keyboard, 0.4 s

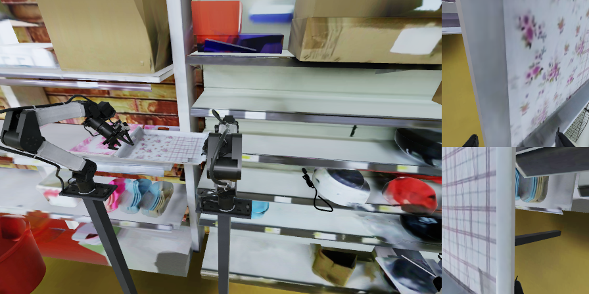R -77 523 833, -63 66 42, 72 69 0, 3. L -435 501 860, 67 74 0, 74 -67 -10, 57. Camera 855, 0 50 86, 100 0 0

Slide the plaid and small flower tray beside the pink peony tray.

R> a1 f1 x3 L> d1 x40
